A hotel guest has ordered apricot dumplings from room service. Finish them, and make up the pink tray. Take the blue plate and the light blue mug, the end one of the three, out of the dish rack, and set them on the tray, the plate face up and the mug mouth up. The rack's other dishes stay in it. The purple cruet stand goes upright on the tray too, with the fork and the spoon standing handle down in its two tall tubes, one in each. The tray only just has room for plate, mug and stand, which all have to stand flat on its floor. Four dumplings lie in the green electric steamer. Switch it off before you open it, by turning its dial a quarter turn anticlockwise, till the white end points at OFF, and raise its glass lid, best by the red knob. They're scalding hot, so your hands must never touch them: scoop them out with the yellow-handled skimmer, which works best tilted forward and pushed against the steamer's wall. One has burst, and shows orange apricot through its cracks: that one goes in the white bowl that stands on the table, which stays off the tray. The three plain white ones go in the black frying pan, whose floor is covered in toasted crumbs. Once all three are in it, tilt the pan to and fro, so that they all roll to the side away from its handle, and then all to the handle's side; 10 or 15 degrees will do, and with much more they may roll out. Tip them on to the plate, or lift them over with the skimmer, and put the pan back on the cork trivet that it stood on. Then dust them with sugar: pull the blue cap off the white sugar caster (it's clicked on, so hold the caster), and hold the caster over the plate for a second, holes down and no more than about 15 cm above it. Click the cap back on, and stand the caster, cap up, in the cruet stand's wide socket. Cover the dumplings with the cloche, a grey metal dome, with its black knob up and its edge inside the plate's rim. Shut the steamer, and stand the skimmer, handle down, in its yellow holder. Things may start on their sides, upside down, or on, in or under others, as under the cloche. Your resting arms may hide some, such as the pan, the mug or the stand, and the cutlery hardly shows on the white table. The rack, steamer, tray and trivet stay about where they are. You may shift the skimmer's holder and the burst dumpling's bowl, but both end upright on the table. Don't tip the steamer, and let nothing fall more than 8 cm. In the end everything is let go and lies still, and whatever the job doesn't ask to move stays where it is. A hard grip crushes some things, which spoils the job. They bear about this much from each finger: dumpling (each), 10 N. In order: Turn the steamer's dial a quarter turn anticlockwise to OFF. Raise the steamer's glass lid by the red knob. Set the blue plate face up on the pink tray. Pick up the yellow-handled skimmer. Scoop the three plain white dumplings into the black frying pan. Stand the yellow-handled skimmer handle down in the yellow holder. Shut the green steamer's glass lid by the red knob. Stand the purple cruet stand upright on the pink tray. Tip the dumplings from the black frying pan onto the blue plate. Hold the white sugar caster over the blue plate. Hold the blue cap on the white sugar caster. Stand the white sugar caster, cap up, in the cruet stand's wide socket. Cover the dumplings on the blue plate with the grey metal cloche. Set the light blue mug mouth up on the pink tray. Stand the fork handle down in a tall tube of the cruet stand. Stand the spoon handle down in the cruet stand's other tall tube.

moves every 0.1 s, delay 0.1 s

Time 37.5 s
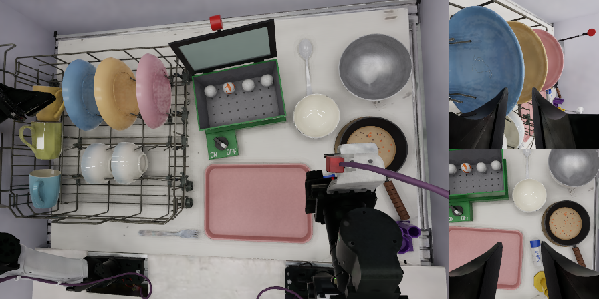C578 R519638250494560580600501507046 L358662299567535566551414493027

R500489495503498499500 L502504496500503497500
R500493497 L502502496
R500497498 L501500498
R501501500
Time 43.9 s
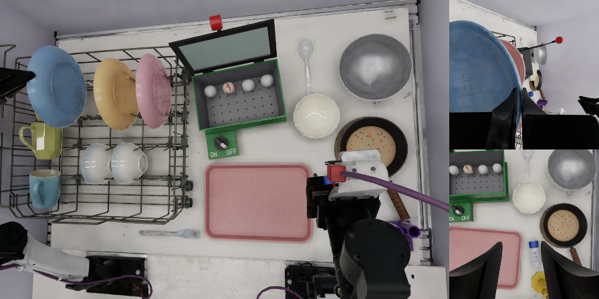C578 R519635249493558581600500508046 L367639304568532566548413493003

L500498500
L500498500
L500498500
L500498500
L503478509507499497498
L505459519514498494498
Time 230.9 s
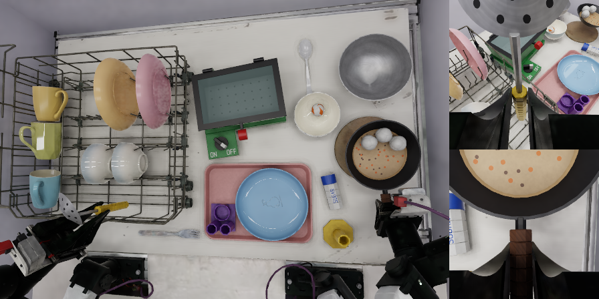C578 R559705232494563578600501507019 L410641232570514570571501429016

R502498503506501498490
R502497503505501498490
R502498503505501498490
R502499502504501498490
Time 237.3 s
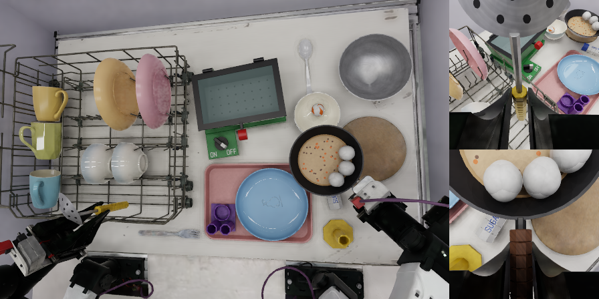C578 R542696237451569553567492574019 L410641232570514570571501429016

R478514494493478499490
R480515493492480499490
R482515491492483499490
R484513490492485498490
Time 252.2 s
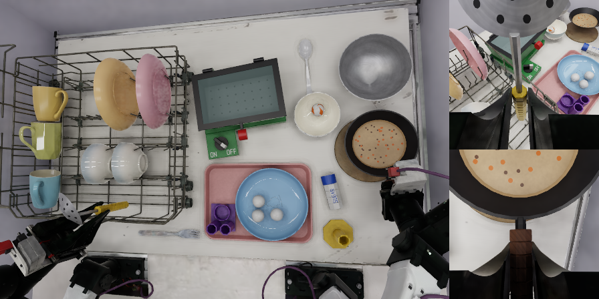C578 R564708239496577564599492515019 L410641232570514570571501429016

R489521493498501507490
R489518493498501506490
R489515494499501506490
R489512494499501506490
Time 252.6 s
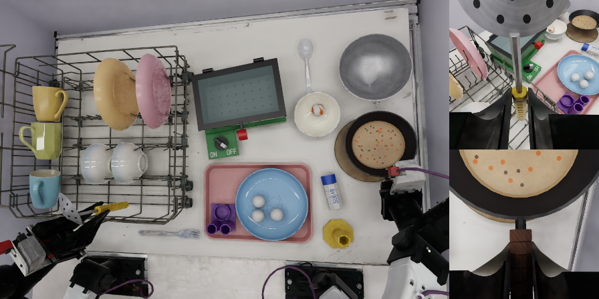C578 R564711239496577564599493514019 L410641232570514570571501429016

R489512493499501506490
R488512493499500506490
R488512493499500506490
R490510494499500505490
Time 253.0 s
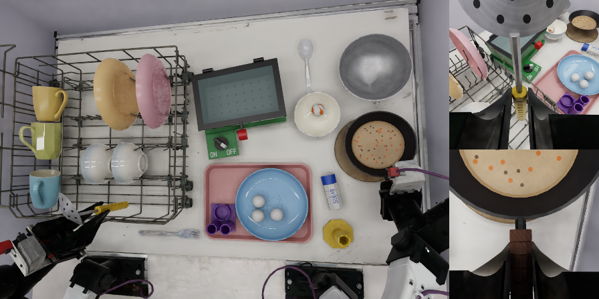C578 R562712238495577564599495514019 L410641232570514570571501429016

R494506497499500503490
R497502499
hold
hold
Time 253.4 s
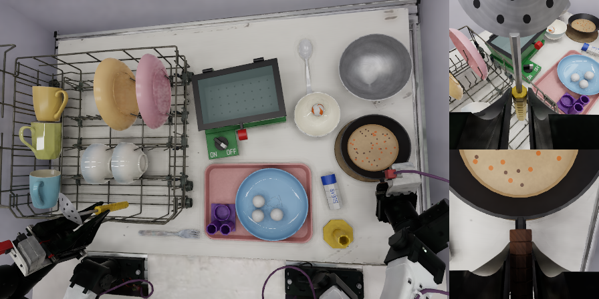C578 R561713237493577563599498514019 L410641232570514570571501429016

R502504502501500499490
R505507504503501498490
R504512503502501499490
R503514501
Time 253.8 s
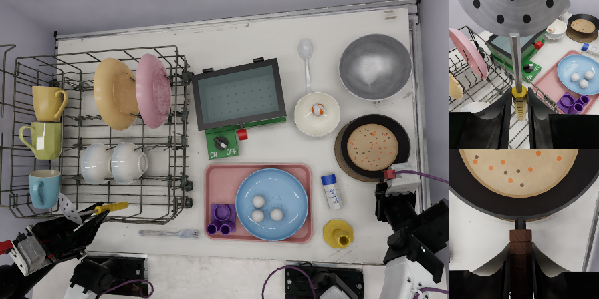C578 R561716237493577564599498514019 L410641232570514570571501429016

R502512500500500500490
R502510500
R502505500
R502502501
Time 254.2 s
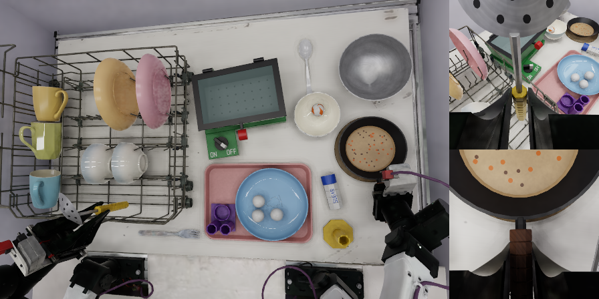C578 R561719237492576564599499513019 L410641232570514570571501429016

hold
hold
R501501499499500500518
R501501499499500500518
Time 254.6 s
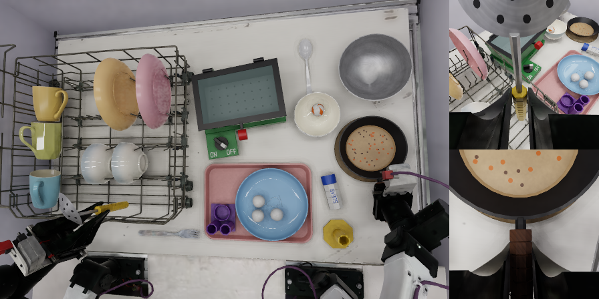C578 R561719237492576564599499513019 L410641232570514570571501429016

R501501499499500500517
R501501499
R501501498
R501501499
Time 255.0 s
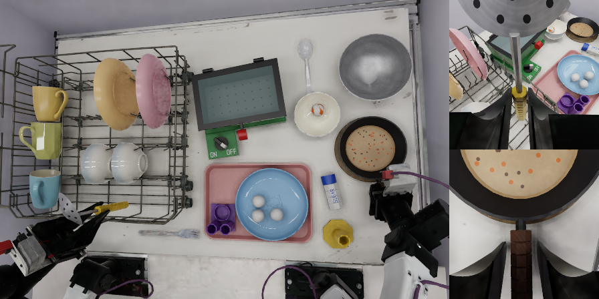C578 R561720237492576564599499513036 L410641232570514570571501429016

hold
R496496492497500502500
R491490485495499504500
R493478484496499503500
R497464488
R502457494501499498500
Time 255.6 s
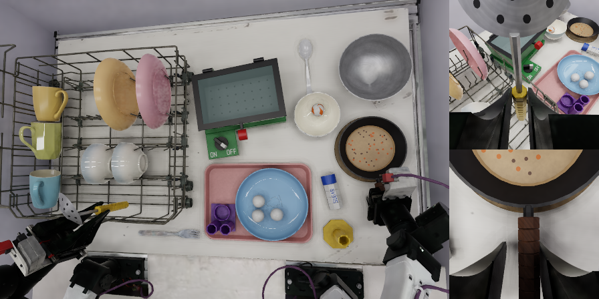C578 R560716233490578561599503512036 L410641232570514570571501429016

R503458495502499498500
R501467495502499499500
R501474496502498499500
R499483498
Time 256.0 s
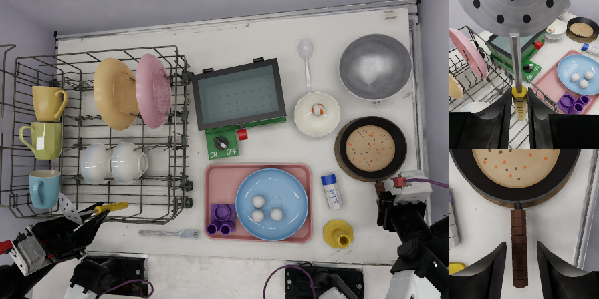C578 R562706232493577563599499511036 L410641232570514570571501429016

R498488500
R497491501
R498491501
R500492502
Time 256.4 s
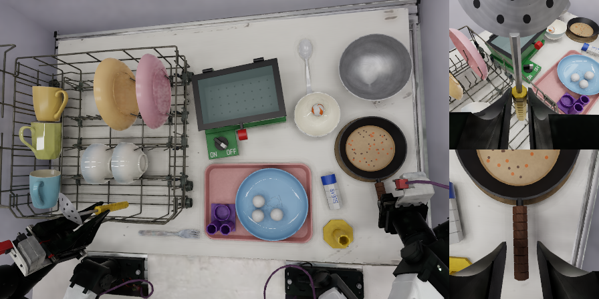C578 R562704232492577563599500512036 L410641232570514570571501429016

R500494502
R500498501
hold
hold
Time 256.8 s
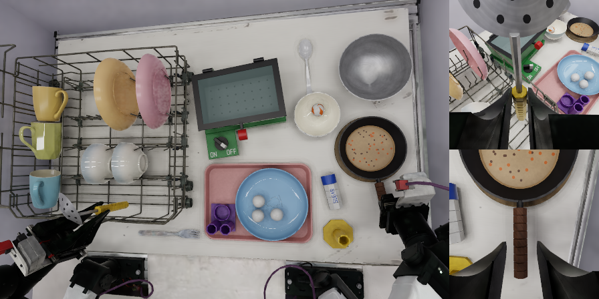C578 R562703232492576564599499513036 L410641232570514570571501429016

R487499492494503502522
R474497485488505505522
R464490486487504503516
R459486490488502500500
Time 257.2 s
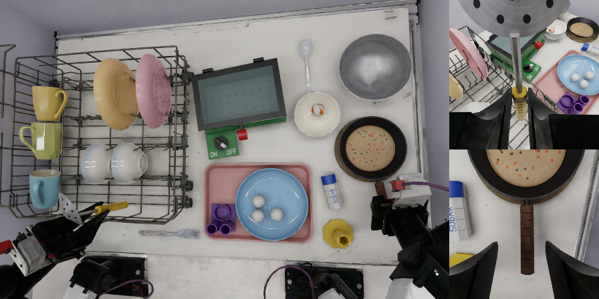C578 R556700231491579561599501514058 L410641232570514570571501429016

R459496489489501498500
R462508487489501498500
R473516486490503499500
R479528482488504501500
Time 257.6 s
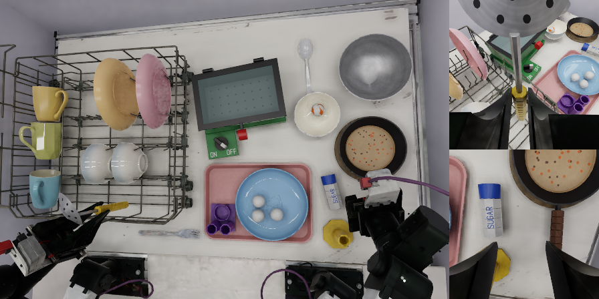C578 R543696231489581558598498521058 L410641232570514570571501429016

R484531481489505501500
R486529482490504500500
R489525485492503499500
R493520490494503498500
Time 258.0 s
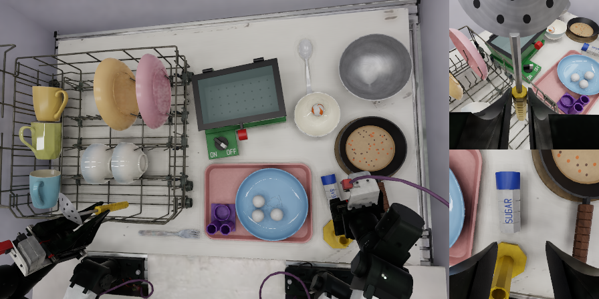C578 R537702227488585552598501522058 L410641232570514570571501429016

R495519491494503498500
R496518492495503498500
R497517493496503498500
R497516493496502498500
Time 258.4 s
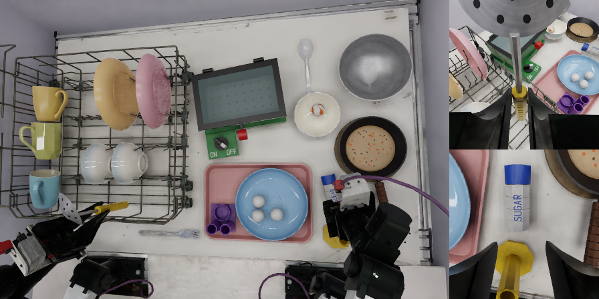C578 R535704226487586549597502523058 L410641232570514570571501429016

R497516494496502498500
R499515495496502498500
R501513495497503498500
R502512496497504498500
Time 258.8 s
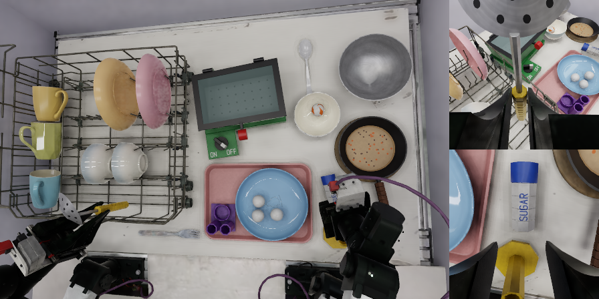C578 R533705225486587548597502524058 L410641232570514570571501429016

R503511496497504498500
R503511496497503498500
R503511496497503498500
R502510496498502498500
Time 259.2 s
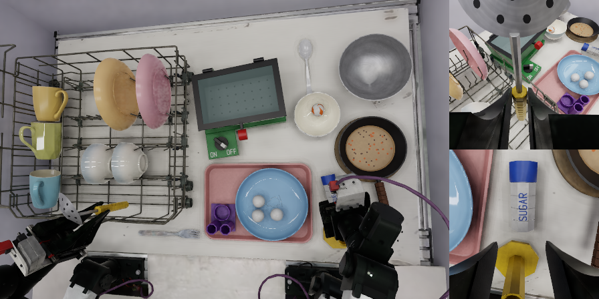C578 R534707224488587548597501523058 L410641232570514570571501429016

R501506498
R501503499
hold
hold
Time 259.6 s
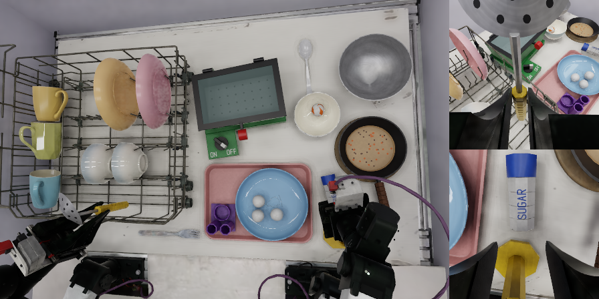C578 R534708224490588547598500521058 L410641232570514570571501429016

hold
hold
R501505511503501500500
R503509522506502498500
R501519523504501499500
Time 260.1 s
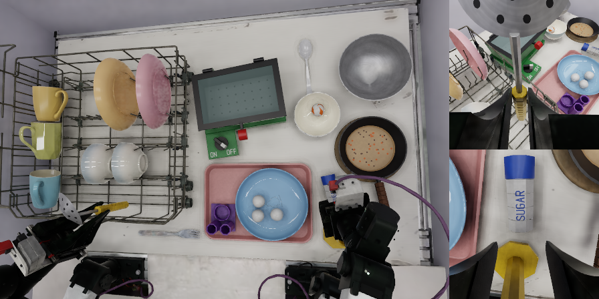C578 R534710225490587548598500521058 L410641232570514570571501429016

R498524520502501499500
R498522516501501500500
R498517514
R500511511501501499500
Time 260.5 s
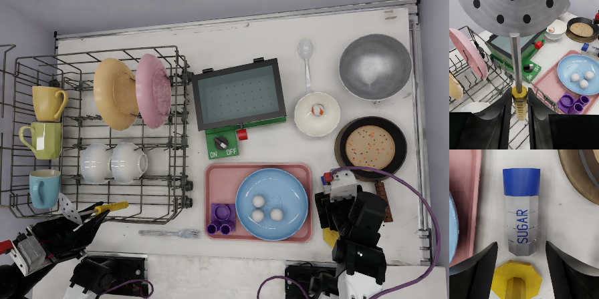C578 R533718228490588546598501521058 L410641232570514570571501429016

R500508508
R500505506
R500503503
R501501503
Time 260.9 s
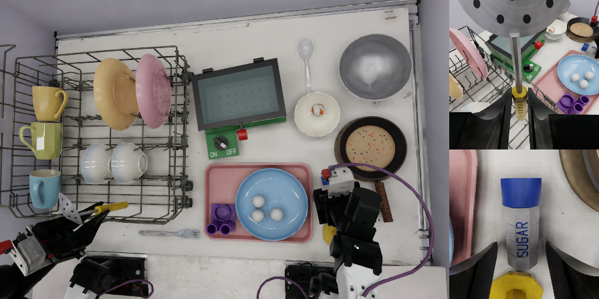C578 R532720230491588547598500521058 L410641232570514570571501429016

hold
hold
hold
R500500500499499501460
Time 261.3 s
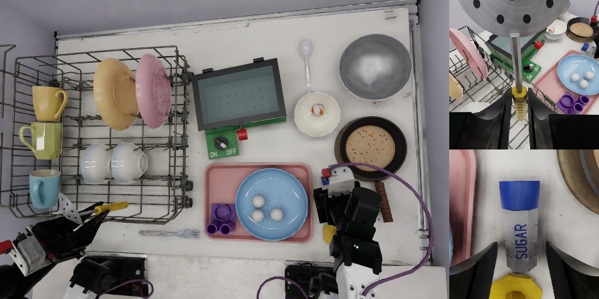C578 R533720231491588547598499520058 L410641232570514570571501429016

R500500500499499501460
R500499500500499501460
R500498501500500501467
R500499500500500501467
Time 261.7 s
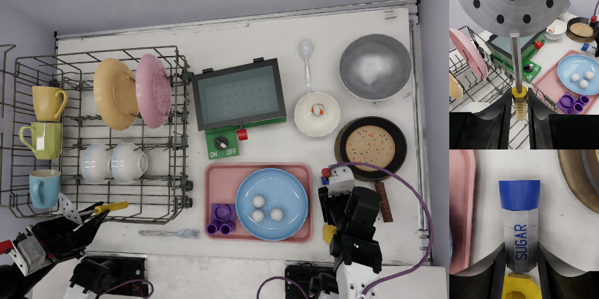C578 R533720230491588547598500520034 L410641232570514570571501429016

R499499501500499501467
R497494493497499501490
R495488487494499502490
R496476488494499502490
R498465493497499501490
R500457503502499500490
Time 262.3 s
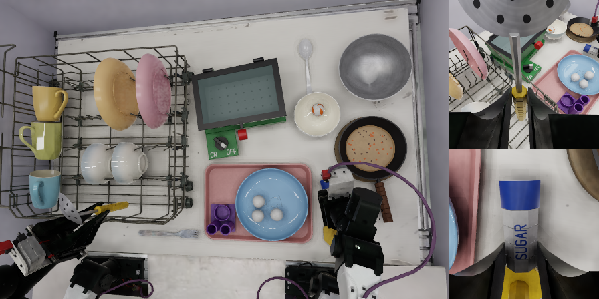C578 R532717227489590541598503520034 L410641232570514570571501429016

R501455507505499499490
R501463507505499499490
R501470506504499499490
R500481504
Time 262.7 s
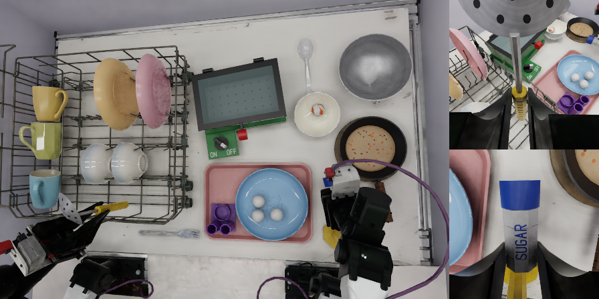C578 R532706230490589545598501520034 L410641232570514570571501429016

R500487503
R500490503
R501490504503499499490
R501489506504499499490
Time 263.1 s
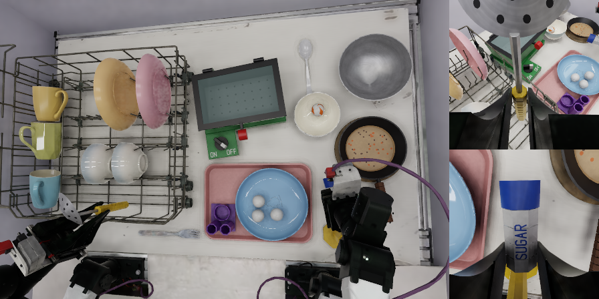C578 R532705229490590543598502520034 L410641232570514570571501429016

R501489506504499499490
R501490506504499499490
R501493505503500499490
R500497502
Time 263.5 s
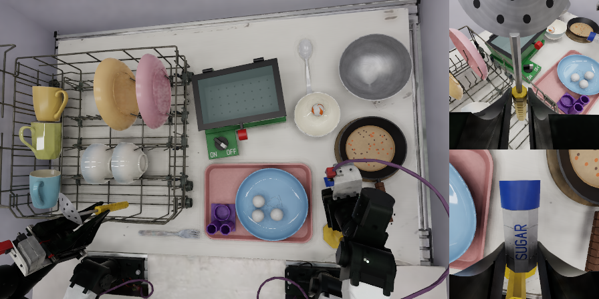C578 R532703230490588546598500521034 L410641232570514570571501429016

hold
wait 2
R500490504502505501490 L512501498500502500490
R500479507503509502490 L524501497501504499490
R501466514507511502490 L537503495501507499490
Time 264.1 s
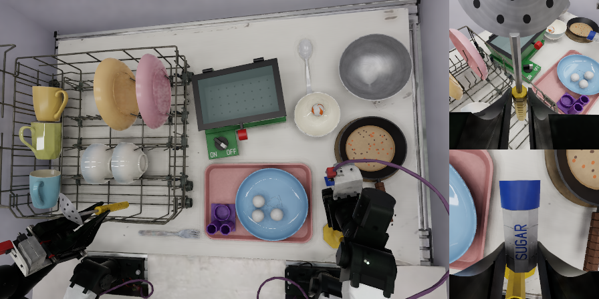C578 R532701231491588547598500519034 L413641231572514568568502427016

R501460518509512501490 L542504498501507498490
R501460518509511500490 L542506501501505498490
R500474511505509500490 L528504504
R501475511505509500490 L528499504502502496490
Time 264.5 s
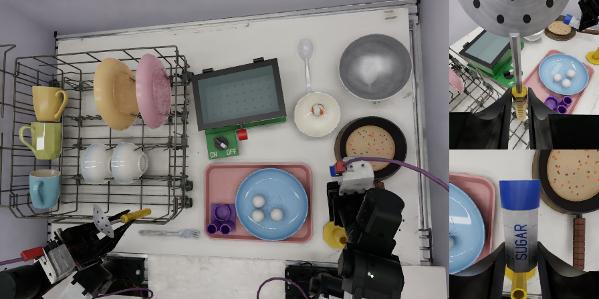C578 R533687238494581558599499511034 L427643227581515557558502418016

R502473512505510500490 L531495503503503495490
R502465517507511499490 L541494499504506494490
R503470516507509499490 L535496498503505495490
R503471516507510499490 L534499498502505496490
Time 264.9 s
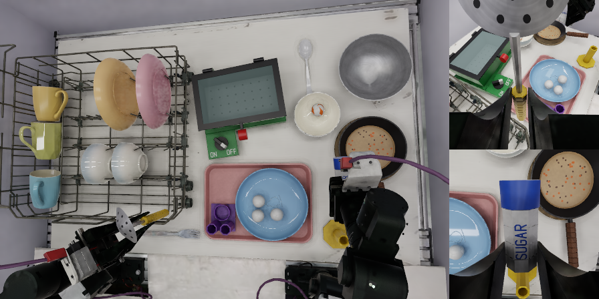C578 R532679241498578563600498506034 L436643226584512553553502415016

R504473516506510500490 L534500497501505496490
R504467519508511500490 L541500492501509496490
R504471518507509500490 L534499494501507496490
R504471518507510500490 L534498494501507496490
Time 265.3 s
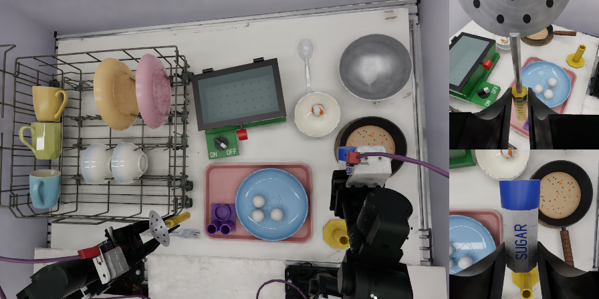C578 R532667247502571570600499499034 L450648225588515544544502410016

R504470519507510499490 L537494492502508495490
R504465522508511499490 L544494490502510495490
R504472518508510499490 L535491492502508495490
R505470518508510499490 L536485493502508494490
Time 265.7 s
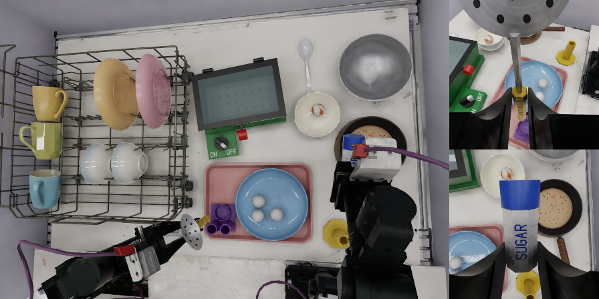C578 R532657252506566575600499493034 L460654222591518536537501407016

R504469519508510500490 L538480491503509493490
R504461524510510500490 L547482488503512493490
R503469520509509500490 L537486489502510494490
R503474517508508499490 L537489488502510495490
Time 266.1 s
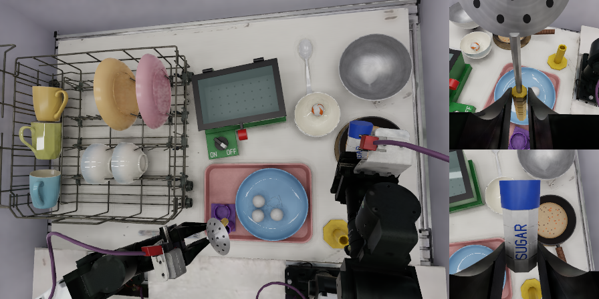C578 R532648256510561579599499488034 L470655221594518530530501405016

R503476516507508499490 L539487488502511494490
R502471519508508499490 L547486486502513494490
R503476517507507500490 L537487489502511495490
R503483513506506500490 L536489488502511495490
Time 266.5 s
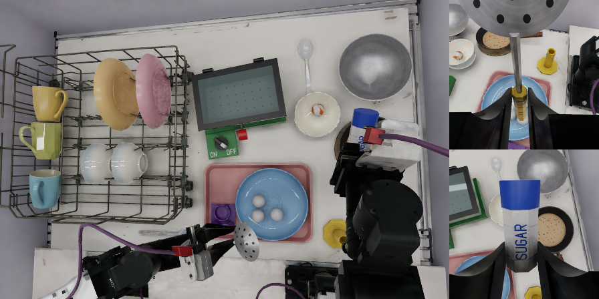C578 R531639260513555583599500485034 L483658218596519520520499402016

R504488511504505500490 L538488487502511495490
R503488512504505499490 L547489485502513495490
R502489511504505499490 L537490486502511496490
R502493509504504499490 L536492486502511496490
